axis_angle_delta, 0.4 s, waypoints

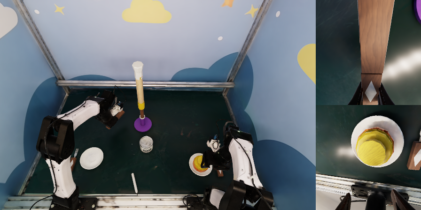R 143 -309 116, -5 27 -96, -5 -96 -27, 61. L 404 197 72, 20 -1 -98, -57 -81 -11, 24. Camera -125 -53 885, 64 -2 -77, -1 -100 2

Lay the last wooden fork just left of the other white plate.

right position: 1.1 6.7 1.1; rotation: 0.94 -0.17 -0.28 14.5; gripper: 6.2
left position: -0.3 -0.4 3.4; rotation: -0.02 -0.84 -0.54 19.9; gripper: 1.3
